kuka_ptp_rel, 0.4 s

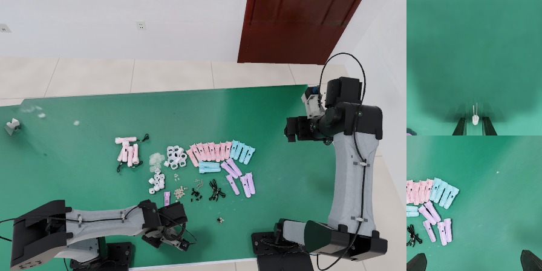R joints -14 77 98 -85 -7 -11, 270 -354 315, 45 1 -89, -1 -100 -2, 92. L joints -74 85 39 -44 0 47, 58 108 15, 0 0 -100, -85 52 0, 17. Camera -85 -31 900, 52 -3 -85, -7 -100 0

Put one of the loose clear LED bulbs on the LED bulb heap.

L: PTP_REL {A1 -0.21, A2 -0.46, A3 -0.26, A4 0.06, A5 -0.11, A6 0.29}
L: GRIP(15.1)
